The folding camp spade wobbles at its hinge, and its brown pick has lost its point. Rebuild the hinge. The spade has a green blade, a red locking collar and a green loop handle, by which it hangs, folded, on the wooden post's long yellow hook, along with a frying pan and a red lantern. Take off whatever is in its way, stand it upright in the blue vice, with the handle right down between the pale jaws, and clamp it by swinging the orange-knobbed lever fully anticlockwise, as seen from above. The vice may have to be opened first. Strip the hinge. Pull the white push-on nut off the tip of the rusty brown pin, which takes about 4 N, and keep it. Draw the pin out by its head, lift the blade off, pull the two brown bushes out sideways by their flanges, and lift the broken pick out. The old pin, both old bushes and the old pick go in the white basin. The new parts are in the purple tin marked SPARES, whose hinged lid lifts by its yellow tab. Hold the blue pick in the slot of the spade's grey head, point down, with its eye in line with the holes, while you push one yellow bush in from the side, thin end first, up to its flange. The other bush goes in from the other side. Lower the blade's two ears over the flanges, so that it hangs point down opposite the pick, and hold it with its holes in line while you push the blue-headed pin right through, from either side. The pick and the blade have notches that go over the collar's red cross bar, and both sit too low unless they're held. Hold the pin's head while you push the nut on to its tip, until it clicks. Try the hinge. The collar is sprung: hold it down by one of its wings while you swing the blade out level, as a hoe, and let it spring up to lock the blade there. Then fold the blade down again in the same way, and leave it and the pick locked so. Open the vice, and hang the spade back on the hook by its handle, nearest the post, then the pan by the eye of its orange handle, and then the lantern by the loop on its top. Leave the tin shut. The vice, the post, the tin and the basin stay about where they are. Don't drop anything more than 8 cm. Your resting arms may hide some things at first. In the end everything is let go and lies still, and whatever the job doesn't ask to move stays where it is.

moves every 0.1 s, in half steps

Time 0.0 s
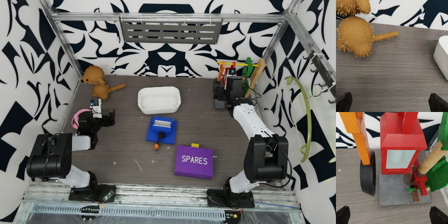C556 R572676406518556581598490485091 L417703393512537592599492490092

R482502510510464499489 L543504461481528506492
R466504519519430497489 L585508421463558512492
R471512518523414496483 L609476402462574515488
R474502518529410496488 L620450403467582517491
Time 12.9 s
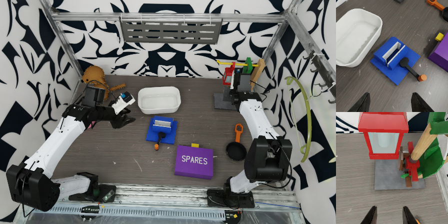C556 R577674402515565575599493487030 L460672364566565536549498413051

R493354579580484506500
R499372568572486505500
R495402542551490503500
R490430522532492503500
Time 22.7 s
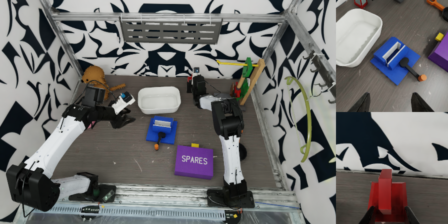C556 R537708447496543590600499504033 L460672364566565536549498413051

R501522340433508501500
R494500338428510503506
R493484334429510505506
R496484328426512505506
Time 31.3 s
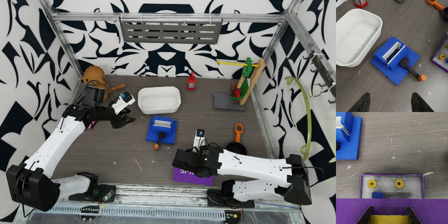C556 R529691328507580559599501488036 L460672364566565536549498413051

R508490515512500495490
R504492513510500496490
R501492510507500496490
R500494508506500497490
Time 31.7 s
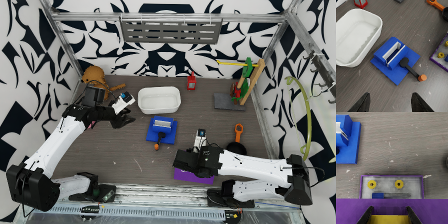C556 R530690329508578562599500487036 L460672364566565536549498413051

R500494506
R497496503
R496498501
R497498500
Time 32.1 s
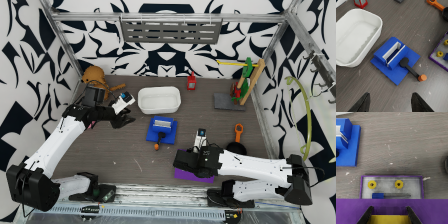C556 R530690329509577563599500487036 L460672364566565536549498413051

R497498500
R496498498
R497498500
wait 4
R497500500499498501516
R497500500499498501516
R499500499499498501515
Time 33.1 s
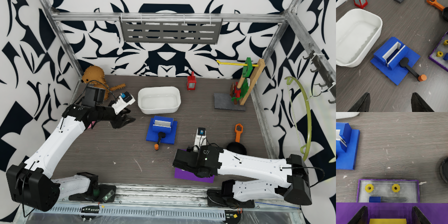C556 R531688331511574566599496488051 L460672364566565536549498413051

R491510490493500507500
R492516485488502508500
R492518485488502508500
R489526470454496509500
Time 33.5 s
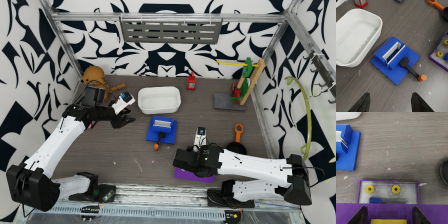C556 R531688331510576565599496488051 L460672364566565536549498413051

R488532454422488511500
R488520457407488514500
R488514457404486513500
R487512455406484512500
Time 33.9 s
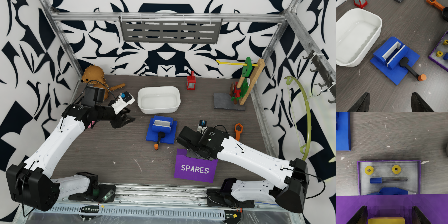C556 R531689330506595532599499485051 L460672364566565536549498413051

R488510454407486514500
R489506470417492515500
R491502487427498515500
R491500484448498511500
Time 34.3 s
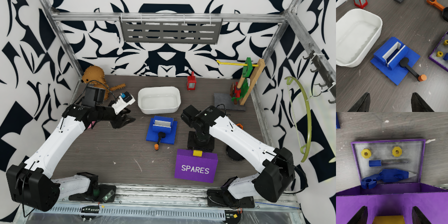C556 R531690331501600497598498482051 L460672364566565536549498413051

R490500477466494510500
R492498470480492507500
R493496474484494506500
R491498481488496505500
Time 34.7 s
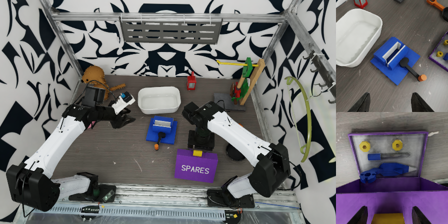C556 R531690330500599489599499485051 L460672364566565536549498413051

R491498484491498505500
R494500487493498504500
R496500493
hold
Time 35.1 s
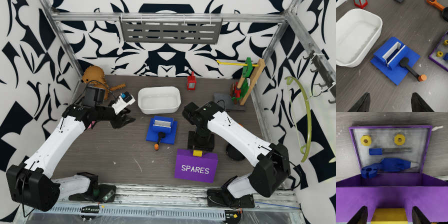C556 R530689328498599486599500485051 L460672364566565536549498413051

hold
hold
hold
hold
R501500501501500499460
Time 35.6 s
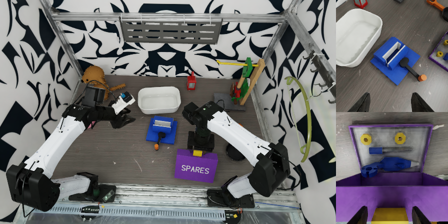C556 R530689328497599485599500485043 L460672364566565536549498413051

R501500501501500499460
R501500501500500500465
R501500501500502500464
R500500500500500500464
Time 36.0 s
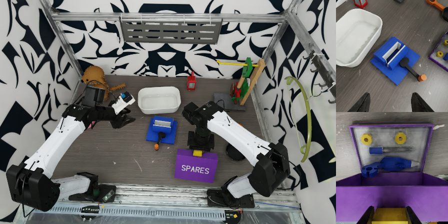C556 R530689328497599485599500485036 L460672364566565536549498413051

R500492492522508494490
R501484480543516488490
R502480466559518488490
R505480461563520489490
